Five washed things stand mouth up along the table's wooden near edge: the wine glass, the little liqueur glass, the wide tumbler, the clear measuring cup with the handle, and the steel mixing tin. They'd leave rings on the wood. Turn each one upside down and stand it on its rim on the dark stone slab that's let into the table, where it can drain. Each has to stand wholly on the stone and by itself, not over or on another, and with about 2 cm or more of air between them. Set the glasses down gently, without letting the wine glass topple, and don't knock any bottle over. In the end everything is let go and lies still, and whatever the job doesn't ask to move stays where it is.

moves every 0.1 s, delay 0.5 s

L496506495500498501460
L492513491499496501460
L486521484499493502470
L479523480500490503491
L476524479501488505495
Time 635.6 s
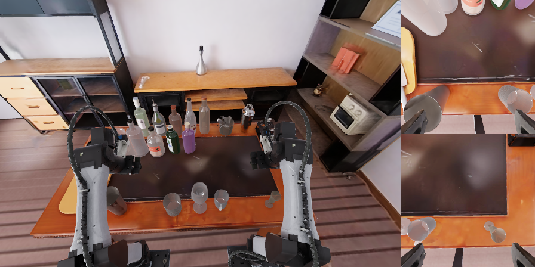C546 R567646348500589545600496507093 L428645340498589545600500504093

L475523481502488505500
L477520485502490505500
L479517488502491505500
L482513491502493505500
L485510493502494505500
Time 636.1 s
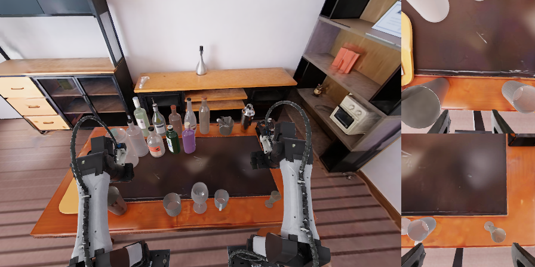C546 R567646348500589545600496507093 L425654334496591540599499511045

L488504496502496504500
L489503497502497504500
L490502497502497503500
L491504495501497503500
L491504495501497503500
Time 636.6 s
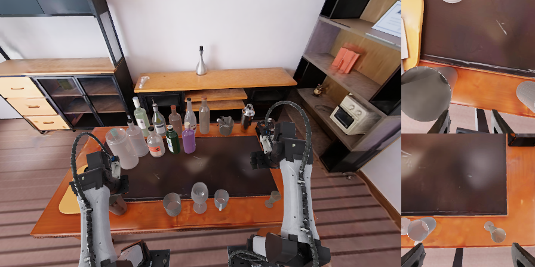C546 R567646348500589545600496507093 L418664326488592538597503524045

L491504495501497503500
L491504495501497503500
L492502496501498503500
L494500498501499503500
L495498499
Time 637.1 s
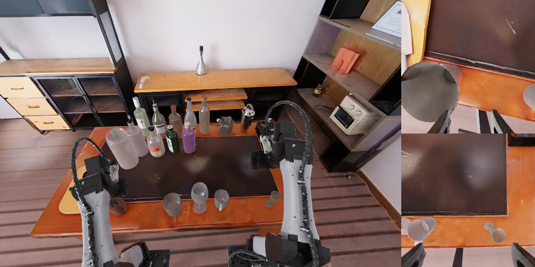C546 R567646348500589545600496507093 L416667325485591538596504527045

L496498499
L496498499
L497498499
L497498499
L497498499
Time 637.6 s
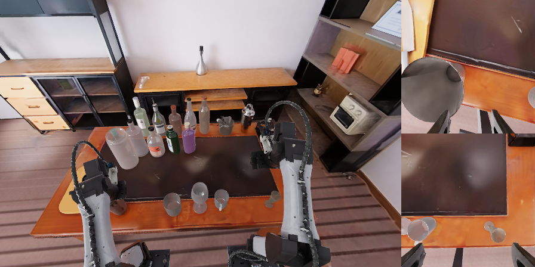C546 R567646348500589545600496507093 L415669324483591537596505529045

L497498499
L497498499
L497498499
L498499499
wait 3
R497500501500500503500 L497503499
R494500502500500506500 L495505498
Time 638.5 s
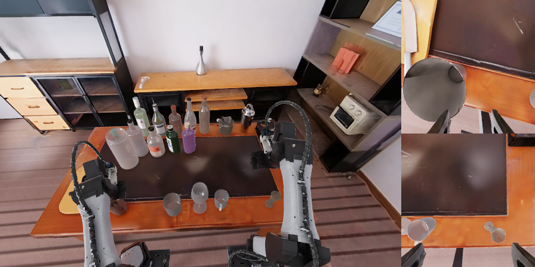C546 R567646348500589545600496507093 L414668324482591538595507529045

R486499504500500514500 L493513501
R479498506500500520500 L493519506
R473496507499501526500 L492525512
R468494507500501530500 L491527516
R466492507500501532500 L491526519
R464492506500500533500 L492524519
R464493507499500533500 L493516516
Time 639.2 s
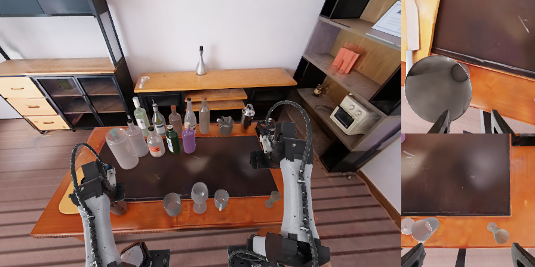C546 R566647348496589545600502507093 L412671323481591537595508530045

R464494508499500534500 L495511514
R465495508499500534500 L497505511503500500460
R465493509499500534500 L498503508502500500460
R465491509500500534500 L500502505501500499475
R466488509501500534500 L501503503500500498492
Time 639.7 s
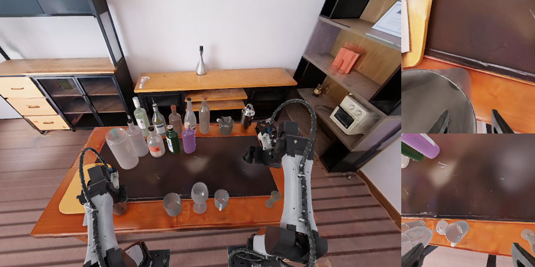C546 R555646352466583545593536505093 L409683326481592535595508530045

R466487509501500534500 L501503503500500498492
R467483508503500534500 L502503503500500498492
R466480508504500534500 L502501503
R466478507504499534500 L502499503
R467477508504499534500 L503490503
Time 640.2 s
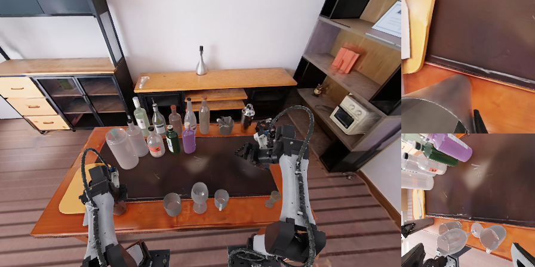C546 R545647354441568543576565501093 L408684328480590538595509530009

R469475510504499533500 L505481503500500497492
R472475509505498530500 L514471507501501491492
R475472509506498527500 L522462513503501487492
R480471507507498522500 L532463518505502481492
R484471505507498519500 L541469520505503477492
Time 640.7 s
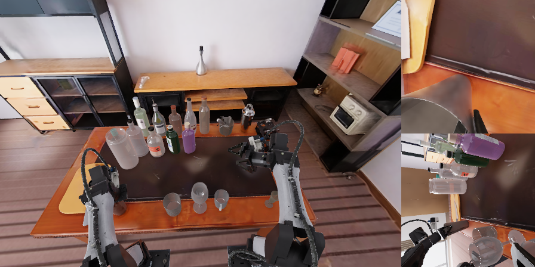C546 R534648357422543545547588496093 L408684328480590538595509530009

R489472502507498514500 L537479515503502478492
R491476500507498510500 L539479516503502476492
R492481499506498508500 L541475517503502475492
R493487498504498506500 L537476517504502478492
R495492498503498504500 L540473518505502477492
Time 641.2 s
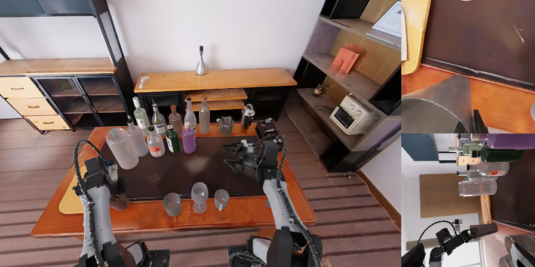C546 R525647361413517547515599493093 L412674331489591539596499529009

R496495499502499502500 L542473518505502475492
R497497499 L538475517504502477492
R497500499 L540472519504502476492
R497500499 L542470519504502474492
R497501499 L539472517504502476492
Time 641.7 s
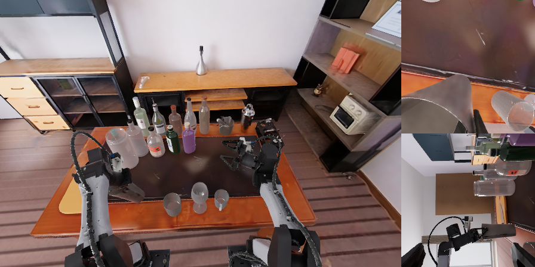C546 R522641361412503547503600498093 L424667338514590542593473527009

R497501499 L541470517505503475492
R497501499 L543468518505503473492
R497501499 L539470517504503476492
R497501499 L541467519505503474492
R498501499 L542465521506503473492
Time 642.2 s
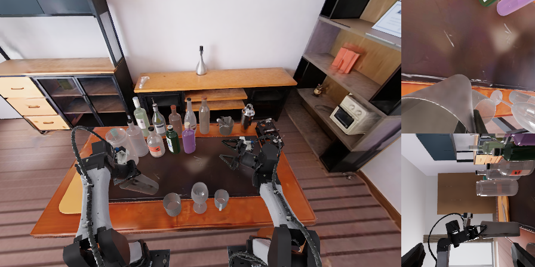C546 R522640361412502547502600499093 L436661345535582545584451524009

L538466520506503475492
L539463521507504474492
L541460523507504472492
L537463520507504475492
L540461520507504473492
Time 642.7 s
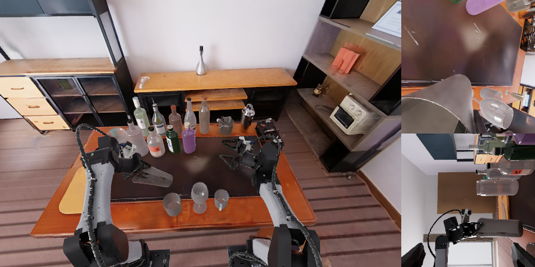C546 R521640361411502546502600500093 L446656349551572546572435522009

L541461520507504472492
L537466517506505475492
L537463515506506474492
L534460514507506475492
L534461513507506476492
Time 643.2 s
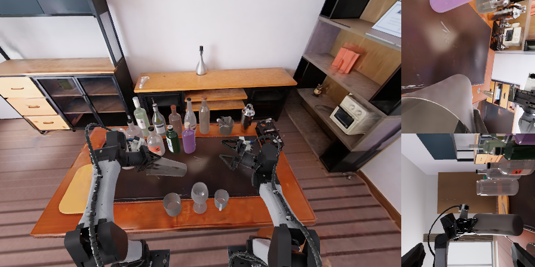C546 R521640361411502546502600500093 L457648356567556549555419518008

L528464507507506481492
L524463505508506483492
L521464503508506485492
L520466501508506487492
L520468499508507489492
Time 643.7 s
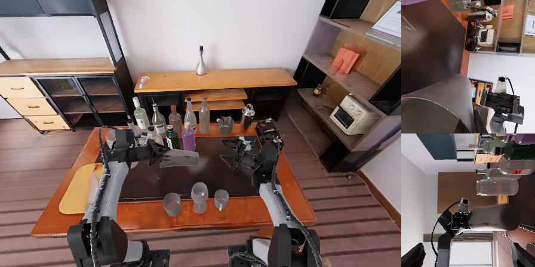C546 R521640361411502546502600500093 L468643364578537551533407516008

L517470498508506490492
L516473497507506491492
L514476496507506492492
L514476496507506493492
L514476496507506493492
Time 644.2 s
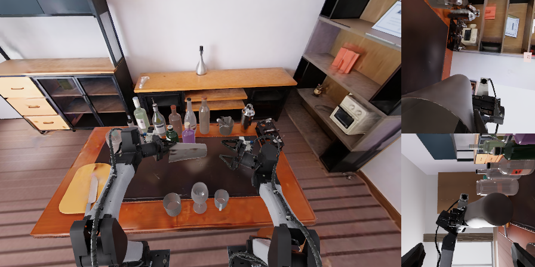C546 R521640361411502546502600500093 L474639368582523551519403515008

L513478495506506494492
L511481494506506495492
L509483494505506497492
L508485494505506498492
L508486494505505498492
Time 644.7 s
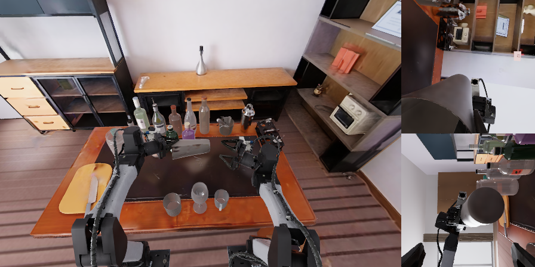C546 R521640361411502546502600500093 L477635370584516552511401512008

L508486494505505498492
L507486494505505498492
L507486494505505498492
L507486494505505498492
L507487494505505498492
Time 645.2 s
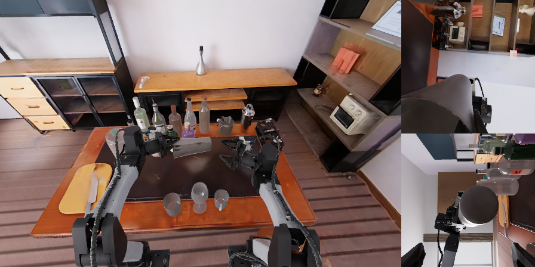C546 R521640361411502546502600500093 L478634370585513551509401511008

L507487493505505498492
L508487493505505498492
L507487493505505498492
L507486493505505499492
L507486493505505499492
L507486493505505499492
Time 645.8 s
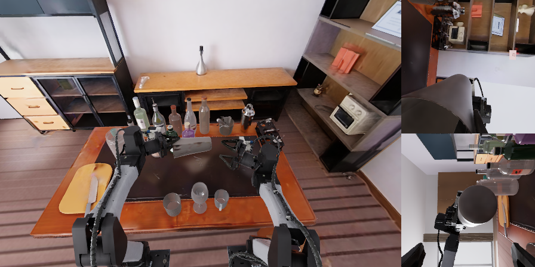C546 R521640361411502546502600500093 L478634370585513552508401511008

L507486493505505499492
L507486493505505499492
L507486493505505499492
L507486494505505499492
L505486495505504499492
L503487497504502499492
L501488499504501499492
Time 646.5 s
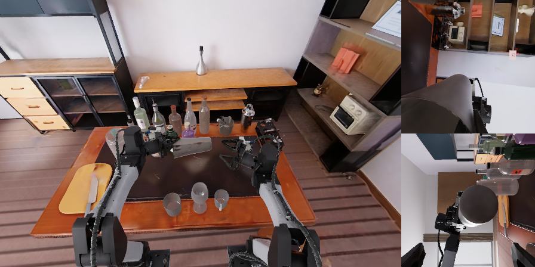C546 R521640361411502546502600500093 L478634370585513551508401511008

L501489499504501500492
L501489499503501500492
L501490499503500500492
L501490500503500500492
L501491500
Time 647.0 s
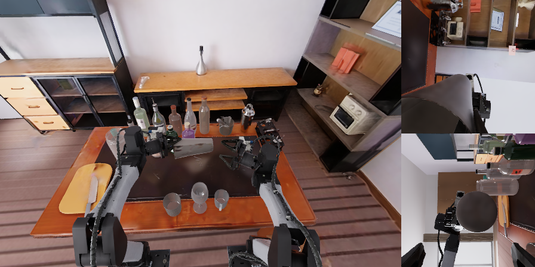C546 R521640361411502546502600500093 L480633369587511548508401509008

L500491500
R498501503500499500500 L500491500
R497503506500497500500 L500492500
R492505512500495501500 L500494500
R488503516501492501500 L500495500501500500492
R479497517503493501500 L500496500
R474489517506494501500 L499498500
R470484515507497500500 L499498500
R471483517507500500500 L500498500
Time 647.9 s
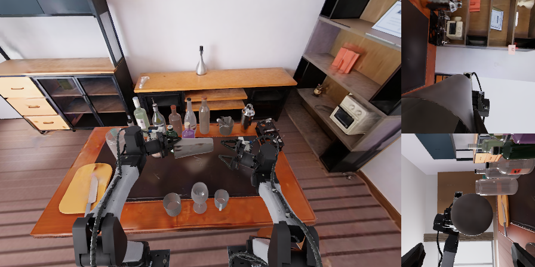C546 R520643363411503545502600497093 L480633369587511548508401509008

R477485517505502500500
R482487516505503500500 L499498500
R491489514504504500500 L500498500
R496489511504504500500 L500498500
R499489509504503500500 L500498500
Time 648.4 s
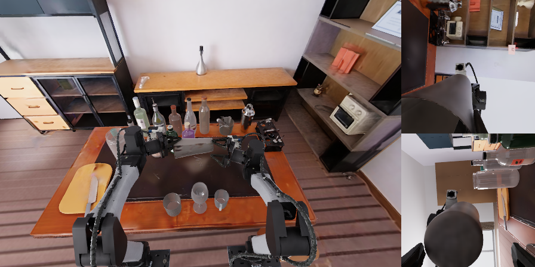C546 R509646367406503535501600496093 L480633369587511548508401509008

R500488507504503500500 L500498500
R500489506504502500460
R500489505504502500460 L500498500
R501490505504501500460 L499498500
R501495504501501500460 L499496500
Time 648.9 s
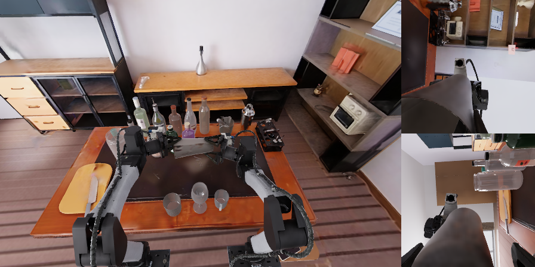C546 R504645370407503536501600496093 L480633369587511548508401509008

R501495504501501500460 L500496500
R501495504501501500460 L500496500
R501495504 L500496500501500500537
R501495504 L499496500501500500537
R501494504 L499497500500500500527
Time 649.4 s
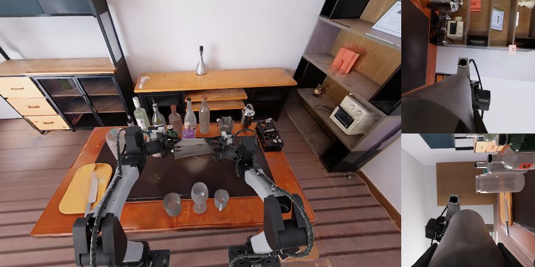C546 R504644371407502537501600498063 L480633369587511548508401509008

R501490502504501500490
R501488501505501501490
R501488501505501501490 L499501502
R504488500505501501490 L494501501
R507488500505500501490 L489502501
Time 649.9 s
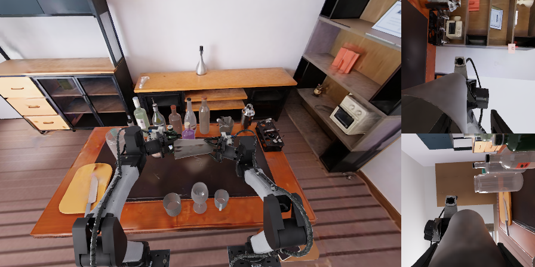C546 R504645371407503537502600496063 L480632369588510547508401507044

R515489500505500499490 L480505498
R521490498505500498490 L470508496498499502500
R527495498506500492490 L472515489499501508540
R528497496507499487490 L478521482500504513540
R528500494508497480490 L489531474501506519530
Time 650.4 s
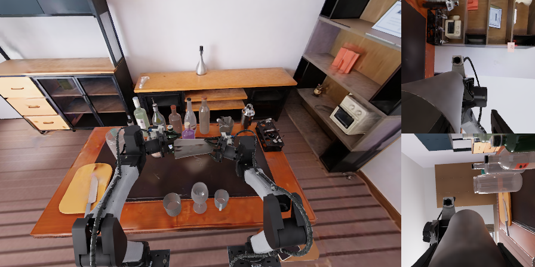C546 R504646372407503537502600495063 L480631368588510547508400506044

R528504492508496476490 L493541470500507523509
R528511490506496473490 L496551467499508526505
R528521488504496472490 L494553466499507529500
R528530489501496471490 L493554466499507530500
R529534490499497470490 L493553465500507531500
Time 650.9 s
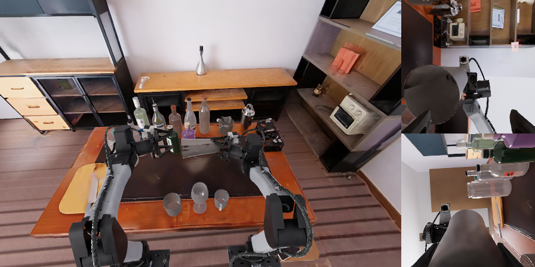C546 R514648375410513541512599496063 L471632365587516547518402500088

R530531490500497470490 L493550463501507531500
R531526490501497470490 L494551462500507531500
R532523491502497471490 L494554462498507531500
R532522493502498471490 L492555464498506531500
R533522495502498471490 L490555465498506532500
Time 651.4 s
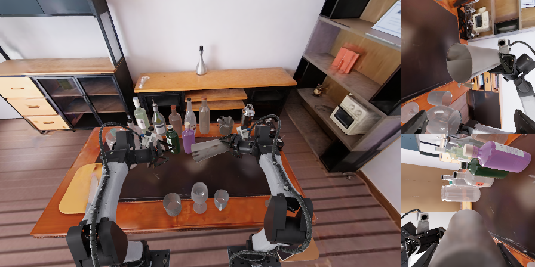C546 R527652376419540543546589503063 L469645356582540542547412492092

R533520497502498471490 L488554466498506532500
R534518499502499471490 L487553467498505532500
R535518500503499471490 L486553467498505532500
R536517500503499471490 L485553468499504533500
R536517501503499471490 L483550470500504533500
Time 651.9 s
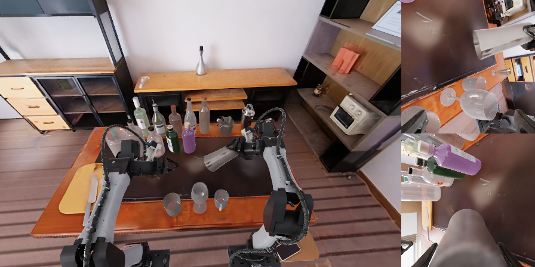C546 R538661376437564544573568504063 L470656345570560539570432480092

R536518501503500471490 L482546474501503531500
R537520501503500471490 L481542478501502529500
R535522501503500473490 L481536483500500525500
R532520502504500475490 L482531486499499522500
R522518502505500482490 L483527488499498519500
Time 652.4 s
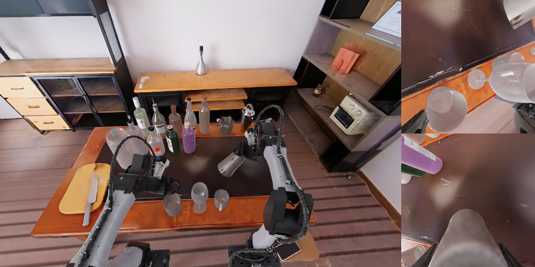C546 R551669376464581546593538506063 L470671332549579537586460469092

R514514503505499488490 L484525488498498517500
R507506503505499493490 L485522490497497513500
R503502504506499495490 L485519492496496511500
R501502504506499497490 L486517493496496509500
R499502502504498498490 L488517492496497508500
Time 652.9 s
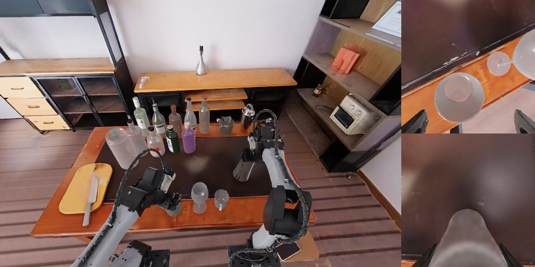C546 R565680376495589545600504504063 L469681325529587539591488460092

R499500501504498499490 L489516492495497507500
R499500502504498499490 L489515492495497507500
R498503501504499500490 L490515493495497507500
R498504499503499500490 L490515493495497506500
R498504500503499500490 L490515493494497506500
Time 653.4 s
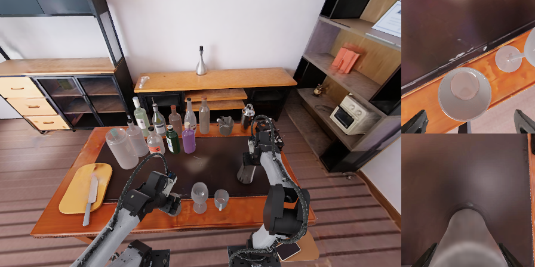C546 R567686376500589546600498504063 L467683324523588541591495460092

R499500501503499500490 L489515493494497506500
R499501499 L489515492494497506500
R498501498 L490515492494497506500
R498501497 L490515492494498506500
R498501497 L489515492494497506500
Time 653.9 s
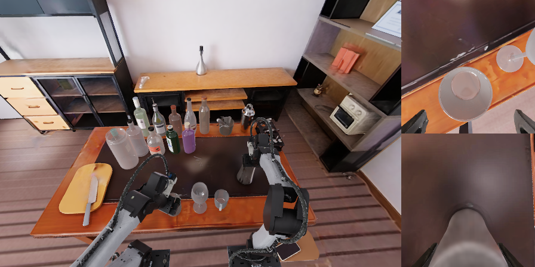C546 R567688377500588547600498505063 L467683324522588542591496460092

R498501497 L489515492494497506500
R498501496 L490515492494498506500
R498501496 L490515492494498506500
R498501496 L490515492494498506500
R498501496 L490515492494498506500
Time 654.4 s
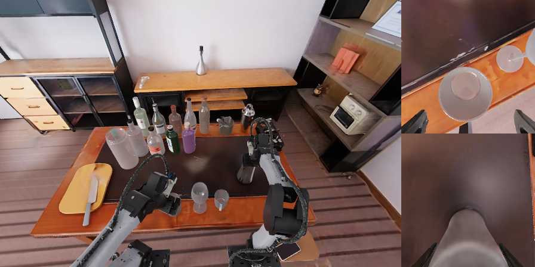C546 R567688378500587549600497505063 L467683324522588542591496460092

R498501496 L490515492494498506500
R498501497 L491513492495498506500
R498501497 L492510493496498504500
R498501498 L495506496497499503500
R499501498 L496504497498499502500
R499501498 L497503497
R498501498 L497502497
R498501498 L498503497
R499501498 L498504497
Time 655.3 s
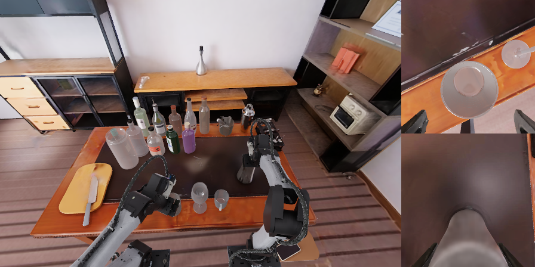C546 R567688378500587550600497505063 L466685323519590540592498461092

R499501498 L498503497
R499501498 L498503497
R499501498 L498504497
R499501498 L498503497
R499501498 L498503497
R499501498 L498503497
R499501498 L498503497
R499501498 L498503497
R499501498 L498503498
R499501498 L499502498
R499501498 L499502499
R499501498
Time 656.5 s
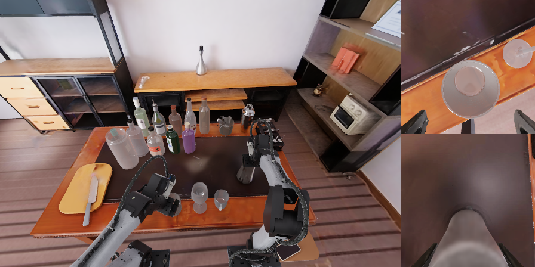C546 R567688378500587550600497506063 L465685322518590540592499461092

R499501498
R499501499
hold
R500501499499500500532 L501504502
R500501500499500500532 L502508503
R500501500499500500528 L504516508499500500500
R500499502 L506521513
R501497503 L508525518
